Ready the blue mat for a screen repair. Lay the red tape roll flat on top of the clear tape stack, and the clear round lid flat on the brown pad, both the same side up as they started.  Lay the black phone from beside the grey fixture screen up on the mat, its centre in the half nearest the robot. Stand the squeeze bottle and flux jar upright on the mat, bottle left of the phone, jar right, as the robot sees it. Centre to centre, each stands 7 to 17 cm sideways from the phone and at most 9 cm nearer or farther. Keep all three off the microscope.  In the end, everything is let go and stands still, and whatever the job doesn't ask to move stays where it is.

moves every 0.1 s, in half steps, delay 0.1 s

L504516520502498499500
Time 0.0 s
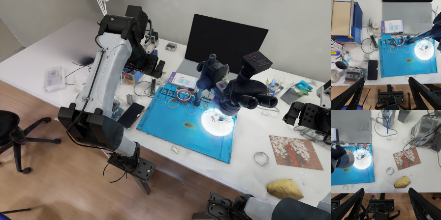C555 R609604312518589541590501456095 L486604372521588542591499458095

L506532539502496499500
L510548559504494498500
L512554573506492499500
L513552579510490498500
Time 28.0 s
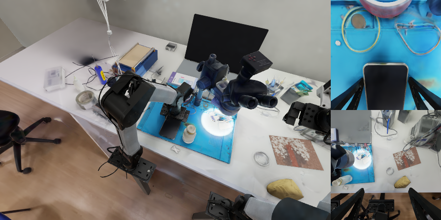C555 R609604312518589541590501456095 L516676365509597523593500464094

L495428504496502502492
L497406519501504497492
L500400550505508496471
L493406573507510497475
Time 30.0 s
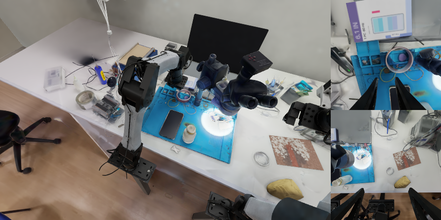C555 R609604312518589541590501456095 L519656400511596525589502454038

L503502503497504497500
L501502497497504497500
L501502497497504497500
L503502497497504497500
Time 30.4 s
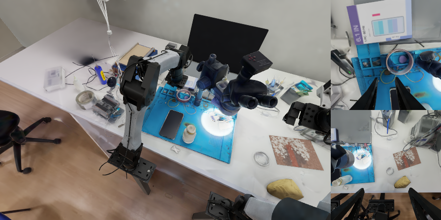C555 R609604312518589541590501456095 L519656401511596525589502454038

L503502497497504497500
L503502497
hold
hold
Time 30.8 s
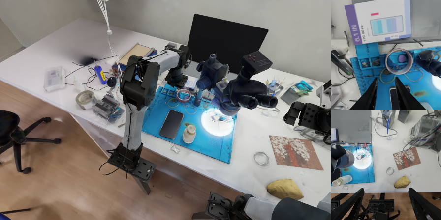C555 R609604312518589541590501456095 L519656401512596524588501453038

hold
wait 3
L504520509
L507542516
L511556521
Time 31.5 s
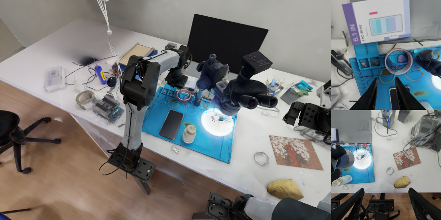C555 R609604312518589541590501456095 L519657401512597523588500452038

L511558521
L510548518
L507540512
L506534508
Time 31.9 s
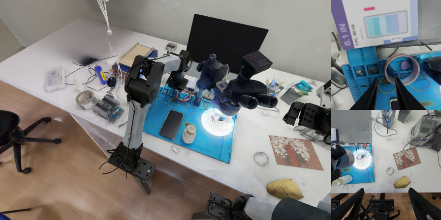C555 R609604312518589541590501456095 L521665404512597522588500452038

L503532507
L502532504
L501532502
L500532500
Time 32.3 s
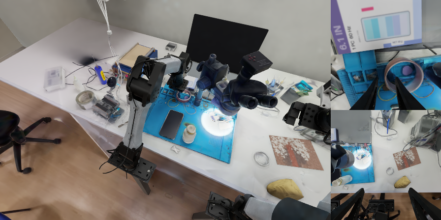C555 R609604312518589541590501456095 L522668405513596523588500452038

L500530500
L500526500
L499520498
L498516496
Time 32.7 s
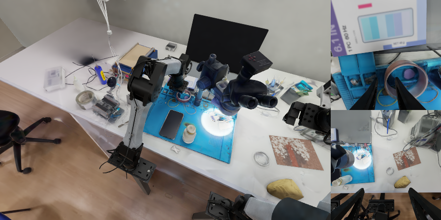C555 R609604312518589541590501456095 L522671406513596523588500452038

L498514495
L498514495
L498512495
L499506498
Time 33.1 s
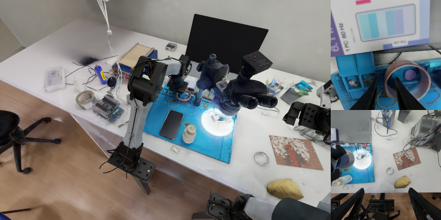C555 R609604312518589541590501456095 L522672406513596523588500452038

hold
hold
hold
hold
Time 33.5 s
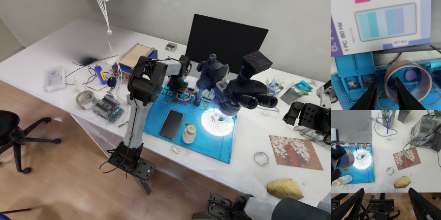C555 R609604312518589541590501456095 L522673406513596523588500452038

L499502498498500501462
L499500498498500501462
L499500498498500501483
L499500498500500500495
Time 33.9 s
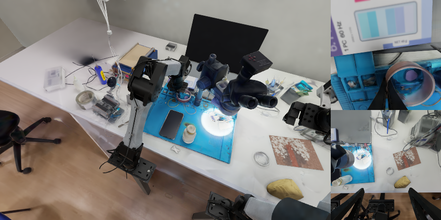C555 R609604312518589541590501456095 L522673406513596523588500452005

L499500498500500500495
L499500498500500500495
L493476499
L488454497
L482424493504500498495
L477392493507500495495
L468360481514496492495
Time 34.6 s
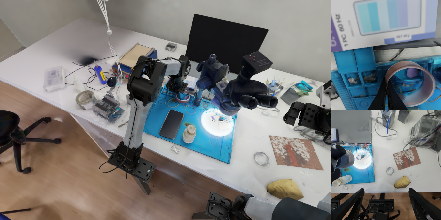C555 R609604312518589541590501456095 L520672404511597520588500453005

L460340469519494489495
L450340450521492489495
L438356433518490490495
L423382424513484494495
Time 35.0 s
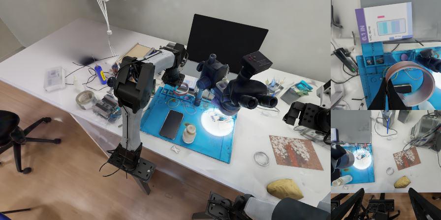C555 R609604312518589541590501456095 L515653401514595528589500454005

L413396427509480496495
L410424434505476498495
L412442443504474498495
L414460448504474498495
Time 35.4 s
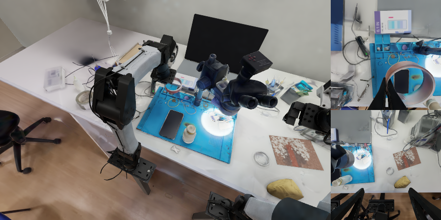C555 R609604312518589541590501456095 L502636389514593535593499463005

L440474463502480499495
L437478466502478499495
L432480469504476500495
L414482463504472500495
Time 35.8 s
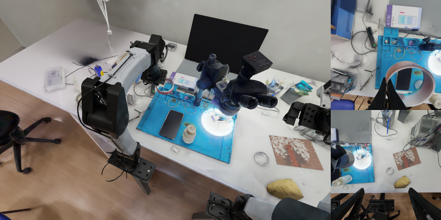C555 R609604312518589541590501456095 L491633384511593535596499474005

L435480472504478500495
L436478473506478499495
L432484473504476500495
L417488464503472501495
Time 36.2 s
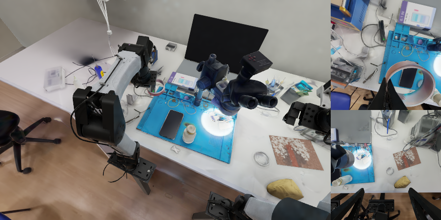C555 R609604312518589541590501456095 L480633380506593536599499486005

L437484471504480500495
L441484471504482500495
L436486469504480500495
L420488463503476501495
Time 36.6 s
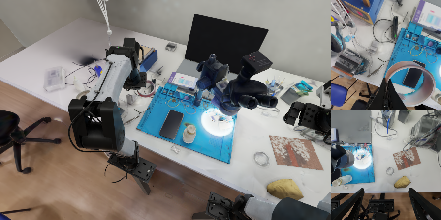C555 R609604312518589541590501456095 L470632376502593536600499498005

L441486471504482500495
L444486472505484502495
L439490474504482500495
L423492468504478500495
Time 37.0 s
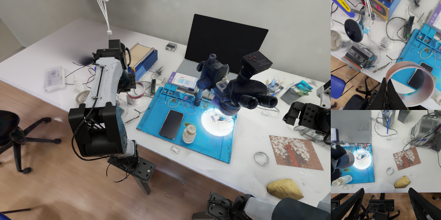C555 R609604312518589541590501456095 L457632372495594535599500514005

L444490477504484500495
L449490479505486502495
L443490479505484502495
L424490476505478502495
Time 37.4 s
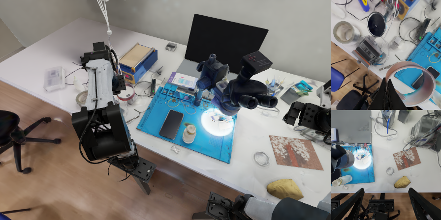C555 R609604312518589541590501456095 L446633368491594533596500527005

L444490481505484502495
L447492488505486502495
L440494492506482499495
L419494490507476501495
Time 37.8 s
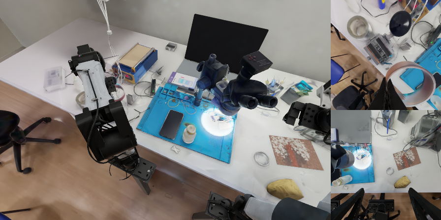C555 R609604312518589541590501456095 L435633364487594531592500539005

L437488497508482503495
L436482504511484506495
L428476505512482508495
L409478503512476508495
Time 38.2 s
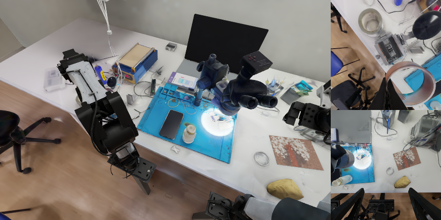C555 R609604312518589541590501456095 L425636361485595527586500551005

L430478504510482509495
L431482513510484507495
L425486518510484507495
L408492520508478508495
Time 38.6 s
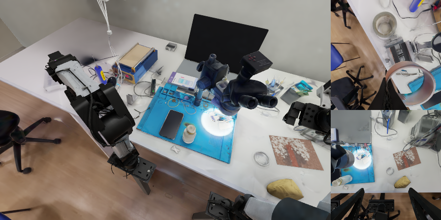C555 R609604312518589541590501456095 L414637360482595525579499561005

L428490516508482509495
L434494529508486509495
L433498540508488508495
L418508551508486508495
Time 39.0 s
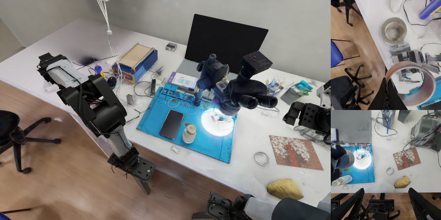C555 R609604312518589541590501456095 L405640361481595523575499567005

L434504540506488508495
L445506544506492508495
L449504553506494508495
L441512570506496508495
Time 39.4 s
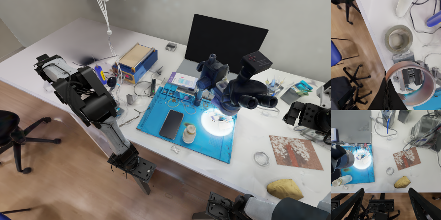C555 R609604312518589541590501456095 L396646368482596521571498570005

L452508554505496507495
L460508554503498507495
L463502551503498507495
L460500554505500507495
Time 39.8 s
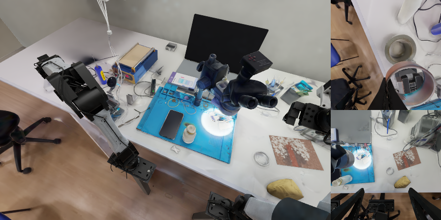C555 R609604312518589541590501456095 L390651375482597519571499571005

L464504548505500507495
L471502539504498505495
L481492530505498507495
L482488528505498507495
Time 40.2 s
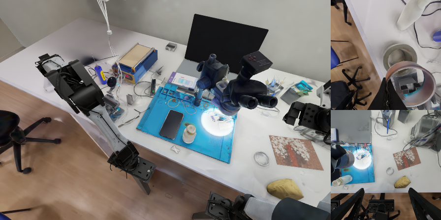C555 R609604312518589541590501456095 L386655380483597519571499571005

L483488525505500507495
L479490527503500507495
L481492526502500505495
L483492527502500505495
